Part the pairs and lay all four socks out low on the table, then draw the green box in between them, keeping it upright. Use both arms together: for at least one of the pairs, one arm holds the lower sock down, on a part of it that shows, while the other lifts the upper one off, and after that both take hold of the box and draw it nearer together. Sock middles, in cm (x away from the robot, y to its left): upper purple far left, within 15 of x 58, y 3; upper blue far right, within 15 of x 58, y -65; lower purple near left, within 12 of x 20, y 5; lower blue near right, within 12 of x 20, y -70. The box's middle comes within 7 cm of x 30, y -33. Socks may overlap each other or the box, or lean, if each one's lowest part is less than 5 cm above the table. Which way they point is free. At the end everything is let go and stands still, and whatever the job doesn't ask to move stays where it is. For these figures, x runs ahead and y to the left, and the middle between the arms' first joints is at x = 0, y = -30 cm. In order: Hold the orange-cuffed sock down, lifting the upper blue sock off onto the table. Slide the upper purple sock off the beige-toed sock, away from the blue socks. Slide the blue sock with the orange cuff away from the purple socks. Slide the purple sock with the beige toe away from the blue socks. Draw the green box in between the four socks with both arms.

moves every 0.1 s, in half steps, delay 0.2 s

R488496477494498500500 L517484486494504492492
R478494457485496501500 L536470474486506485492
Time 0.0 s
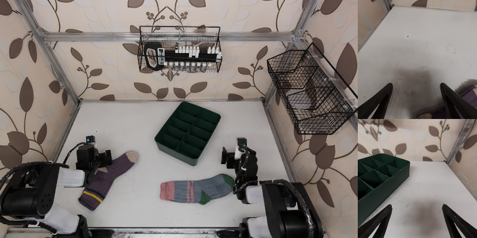C549 R562696378501532595600498499095 L402713377484562577598501519095

R466488435480496502491 L552454462482508478488
R466500422472498504491 L565448462479510472491
R468524414460500502490 L570462457474510471487
R473540414452504499494 L573476448468510469491
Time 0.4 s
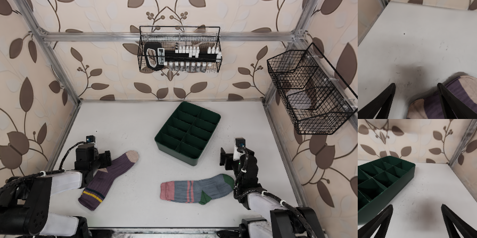C549 R557690372496532595600498505089 L407708373491566574599496516081

R471536419452504499492 L577486443464510468487
R470528421454506498494 L579486443467510466491
R469524427457508497492 L580488448469508467487
R467520431459510497494 L583490451470508468491
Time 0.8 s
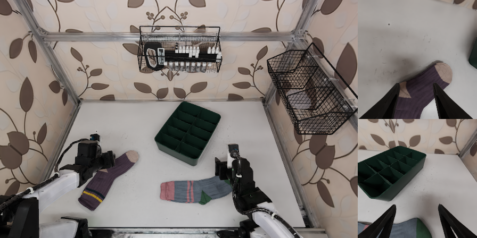C549 R547691360489547588599501512078 L418703367505576565598484511064

R465520439463512497492 L583492455470508468487
R465518445465512497494 L584494460472508468491
R462518454467514498492 L585494462474506469488
R458514461471514499495 L587500463474506469492
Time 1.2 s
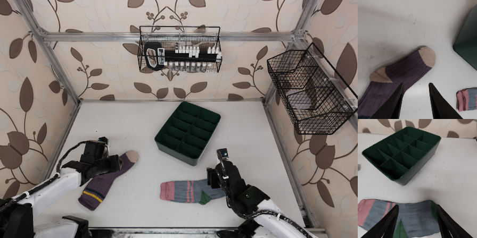C549 R536693350485563576598504517068 L431704359521583552595471508047

R451514468473512500492 L587502465474506469488
R448510473477512501495 L586500466474506469491
R444510478477510501492 L587496469474506469487
R440510479477510501495 L591492470477506467492
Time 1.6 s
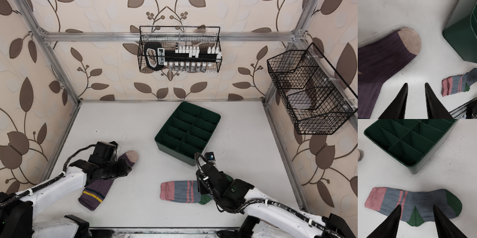C549 R526697343484576563598505518059 L444706352534585540591460508032

R438512478477508501492 L593492473477506467488
R433512473476504503495 L594490473479506466492
R432514470473502504492 L595488478480506464490
R431516468472502504495 L599486479480506464494
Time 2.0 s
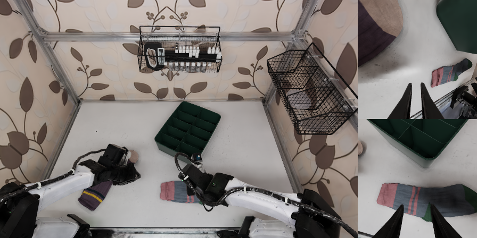C549 R513700339485584552598507516048 L458709344548585524585449510014

R431516468470500503493 L591486483482506465490
R432518468470500501495 L584484487485506468493
R456512473477500499500 L562478497491502474500
R464512474480500498494 L542476505495500482500
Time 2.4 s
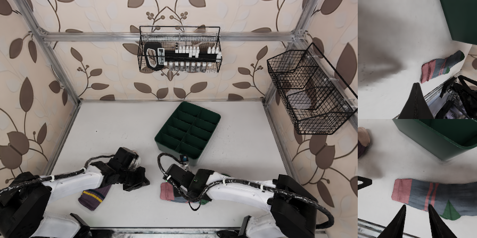C549 R501703336482589541598512517040 L468710339557581514580441513000

R470510476482500498495 L527478508500500487500
R467510477482500496500 L520482509501500490500
R473510479484500497500 L518482510501502492500
R481508481487500496500 L517484507501502492500
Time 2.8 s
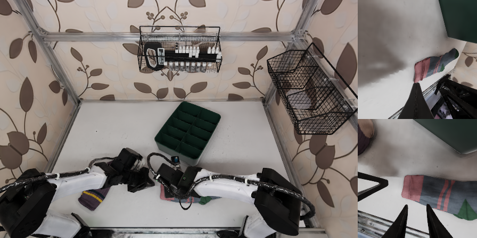C549 R493704333480592533597515517034 L472710339562578511576437516000

R486508483489500496500 L515486507502502494500
R490506486489500494500 L509490505
R490506486491500495500 L506494502
R492506487491500495500
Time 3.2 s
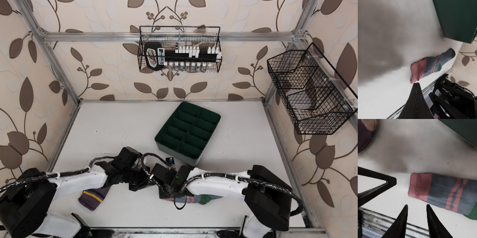C549 R489706331479594528597517517034 L474708339564576511574435515000

R492506487491500495500
R495504488491500495500
R501502490494502494500
R505502491495502494500
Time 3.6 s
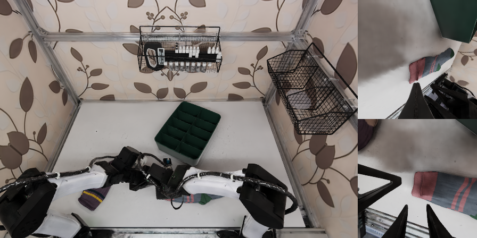C549 R486706330479595524597518517034 L475707339565575511574434515000

R509504492496502492500
R508504494496500492500
R508504494498500493500
R508502494
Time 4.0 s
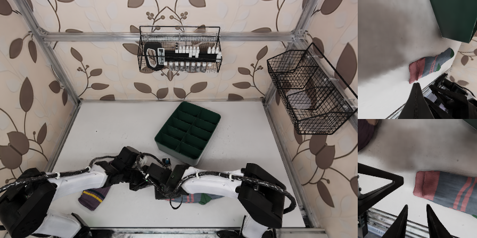C549 R485706330479595523597518516034 L475707339565575511574434515000

R506502495
R504500499
hold
hold
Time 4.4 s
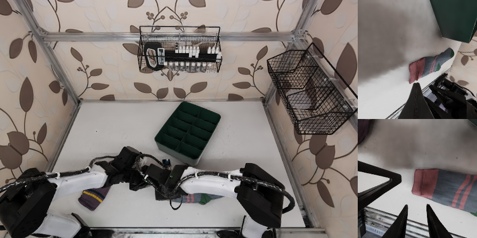C549 R486707329481596522597516516034 L475707339565575511574434515000

hold
hold
R504522508500502500500 L508518507
R507544513500504500500 L519536512
R510562516 L528552517
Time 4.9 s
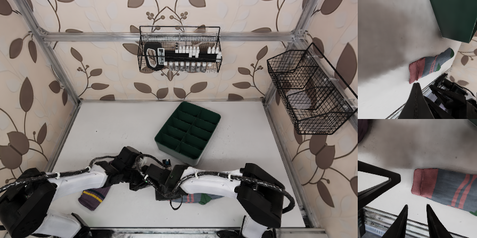C549 R486707329481596522597515516034 L475708340565575511574434515000

R514572517500506500500 L531556522
R510556516 L524540522
R500538513503502505500 L518526522508498496500
R497528510502500507500 L512516521508498496500
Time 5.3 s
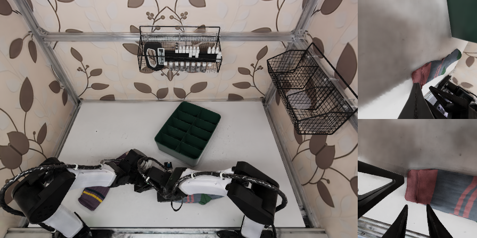C549 R488715330484596521598513514034 L478716340564577508575436516000

R499528508 L506518514505498497500
R505524506 L501522509
R505518504 L498522506
R506516502 L495518503
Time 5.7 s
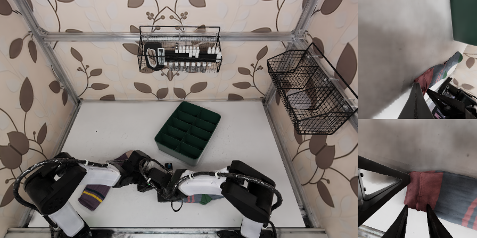C549 R487718331482596522598515514034 L481720342565575510574434514000

R508516501 L492516498
R511516499 L489516494
R511516499 L490516493
R511514497499500497466 L488516492
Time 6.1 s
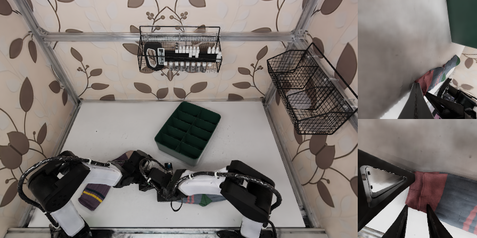C549 R486719332481595523598516514034 L482720344566574511573433513000

R511512497499500497466 L488516492
R508510494499500497487 L488516492
R508508494497500495491 L488516490
R508506494497500495491 L488516490
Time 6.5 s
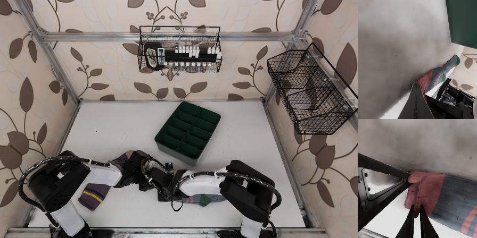C549 R487720332480595524598517513010 L482720344567574511572432513000

R508506494497500495491 L490514491496500505500
R514480496497512495491 L490514491496500505500
R520454496497524497491 L490514491496500505500
R532428500499538497491 L490512491496500505500
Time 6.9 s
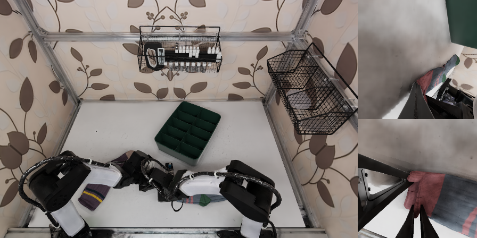C549 R487720332480595524598517513010 L482720344567573512572432513000

R541406504502548501491 L490512491496500505500
R525410512507540504491 L490512493496500505500
R525402520510542507491 L490512493496500505500
R535404524510544507492 L492510491494500505500
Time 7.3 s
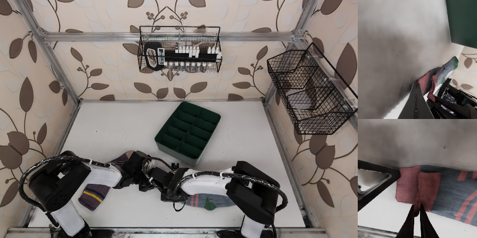C549 R493715330489597521599512498010 L482720344567573512572432513000

R532416525510538507492 L492510491494500505500
R537408529512542508492 L494510492494500505500
R542404528514546509492 L494510492496500505500
R534414525514538509492 L494508492496500505500
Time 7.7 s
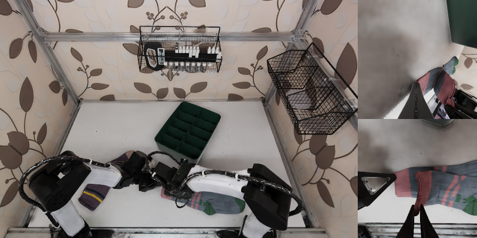C549 R499707331493597523598511481009 L482720344567573512572432513000

R536410524514540509492 L494508494496500505500
R536414524513538506492 L492508493496500505500
R536416524513538506492 L494508494
R527428521514528509492 L494508494
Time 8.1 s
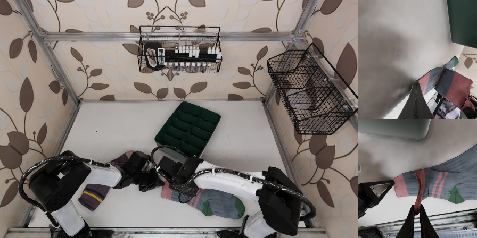C549 R505699332497597524593511464009 L482720344567573512572432513000

R526434519513524506492 L491508495
R522438517513522506492 L492508493496500505500
R519438521515522507492 L492508493496500505500
R517438520514520509492 L494508494
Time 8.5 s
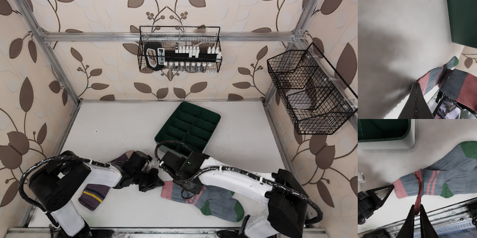C549 R509693333501597524588510453009 L482720344567573512572432513000

R515440519514518509492 L494508494496500505500
R515442519516518509492 L492508493494500505500
R513444519516516509492 L492508493494500505500
R513444519517516507492 L494508494496500505500
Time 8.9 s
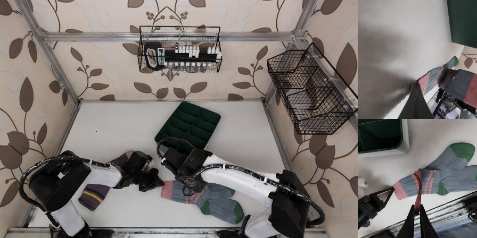C549 R512690333504597524584510446009 L482720344567573512572432513000

R510446520515514507492 L494508492496500505500
R507452519514510509492 L494508492496500505500
R505456518514508509492 L492508493496500505500
R501460517514506509492 L492508493496500505500
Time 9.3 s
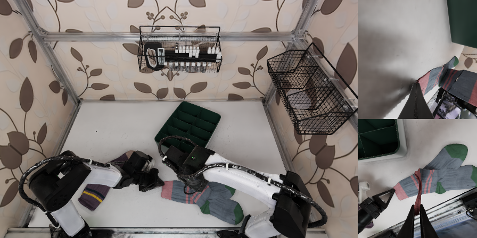C549 R514688333505597524581510442009 L482720344567573512572432513000

R499460516516506509492 L491508495496500505500
R499460516516506509492 L492508493496500505500
R499460516516504509492 L494508494496500505500
R498464514515504507492 L494508494496500505500
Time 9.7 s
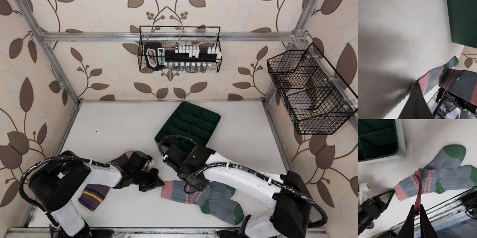C549 R514688334505597524580510441009 L482720344567573512572432513000

R499476510510502503492 L492508493494500505500
R500492506 L492508493496500505500
L494508494496500505500
L494508492496500505500
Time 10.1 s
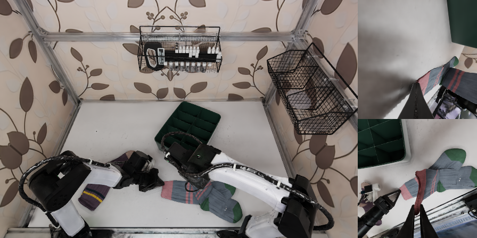C549 R514683336502595530579517441009 L482720344567573512572432513000

L494508494496500505500
L491508495496500505500
L491508495494500505500
L494508494496500505500
L494508492496500505500
L494508492494500505500
L491508495496500505500
L492508493496500505500
L494508494496500505500
L494508492494500505500
L494508494496500505500
L494508494496500505500
L492508493496500505500
L492508493496500505500
L492508493494500505500
L494508494496500505500
L494508494496500505500
L494508494496500505500
L492508493494500505500
L492508493496500505500
L494508494496500505500
L494508494496500505500
L494508494496500505500
L494508494496500505500
L492508493496500505500
L491508495496500505500
L491508495496500505500
L494508494494500505500
L494508492494500505500
L494508492496500505500
R525490506499512502492 L494508492496500505500
R555478513501522503492 L494508494494500505500
R569472515501528503492 L491508495494500505500
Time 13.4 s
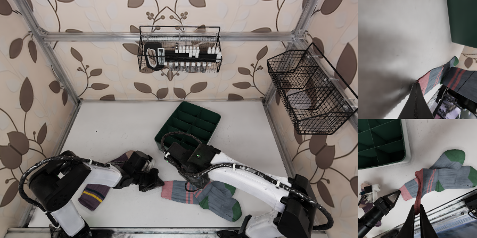C549 R514683336503595530579517440009 L482720344567573512572432513000

R582464513501532503492 L494508494496500505500
R587464511501534503492 L494508492
R589466511501534503492 L494508492496500505500
R589468509502534501493 L491508495496500505500
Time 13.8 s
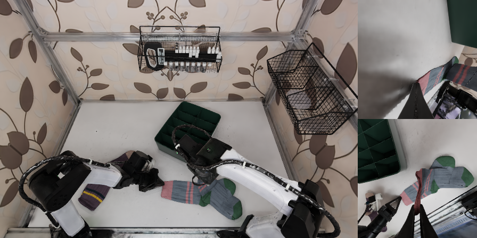C549 R524679339506595531570518431009 L482720344567573512572432513000

R590470508504532501493 L491508495496500505500
R588470507504532501493 L494508494496500505500
R589472509504530499493 L494508492494500505500
R589474511503528499492 L494508494494500505500
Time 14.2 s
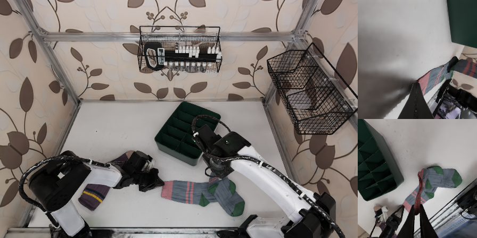C549 R537675343511595530554520418009 L482720344567573512572432513000

R584476512503526499493 L492508493496500505500
R582482518504528499492 L494508494496500505500
R581486523504530499493 L494508494496500505500
R570488524506526502492 L494508494494500505500
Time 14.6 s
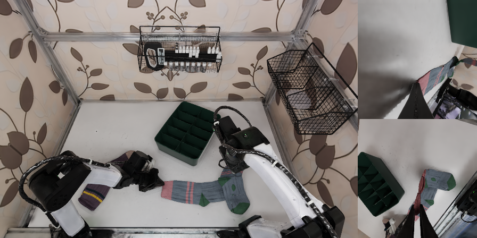C549 R552672346517594529538521410009 L482720344567573512572432513000

R556502543510518503493 L494508494496500505500
R544518560511510504492 L494508494496500505500
R535526570513506504492 L494508494494500505500
R522538576513502504493 L491508495494500505500
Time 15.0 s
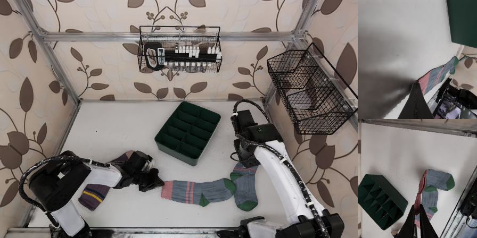C549 R564670350522593528523523406009 L482720344567573512572432513000

R510548581513500504493 L494508494496500505500
R505550583513498504493 L494508492496500505500
R506552586515500505493 L494508492496500505500
R510550589517500505493 L494508494494500505500
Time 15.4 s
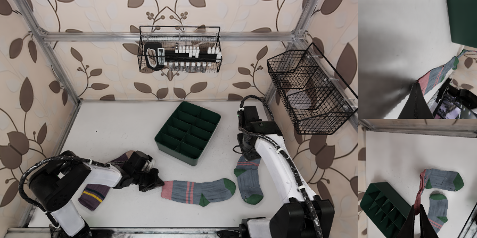C549 R568676361522592531520526406009 L482720344567573512572432513000

R510546587519500506493 L493508496496500505500
R510546587519500506493 L491508495496500505500
R511546590519500506493 L494508494496500505500
R512546588519500506493 L494508494494500505500
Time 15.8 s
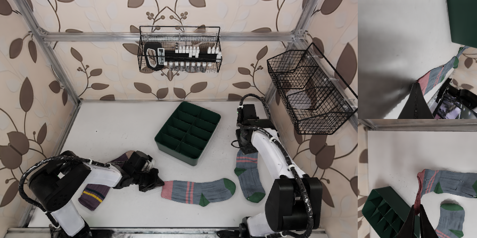C549 R570684373522591534519531407009 L482720344567573512572432513000

R511544592519500506493 L494508494496500505500
R508536593519500506493 L494508494496500505500
R508530595522500505493 L494508492496500505500
R505518602523500505493 L494508494496500505500
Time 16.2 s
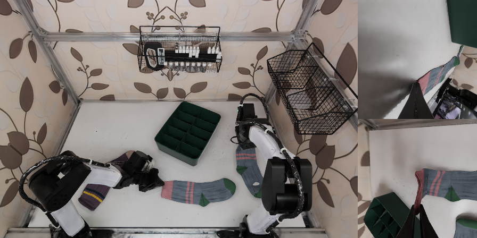C549 R573693384521590538517534408009 L482720344567573512572432513000

R505512609525500506493 L493508496496500505500
R504510608523500505493 L491508495496500505500
R504510608523500505493 L491508495494500505500
R502512606522498505492 L494508494496500505500
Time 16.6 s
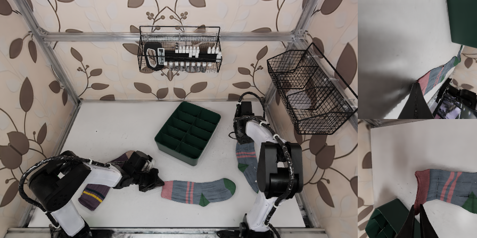C549 R574700397520589542516539409009 L482720344567573512572432513000

R502510601522500505492 L494508492496500505500
R502510601521500507492 L498502493494500505500
R502510601521500507492 L499494496496500505500
R502510601521500507492 L501488496496500505500
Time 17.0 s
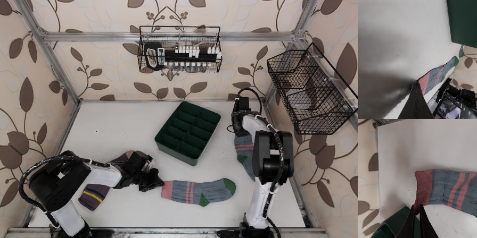C549 R574704411519586547515544412009 L482720344567573512572432513000

R503512602521500507492 L506462495496498505514
R503512602519500506492 L510436495496496505505
R503512597519502506492 L515418499499494504500
R503512597519502506492 L501414504501486504500
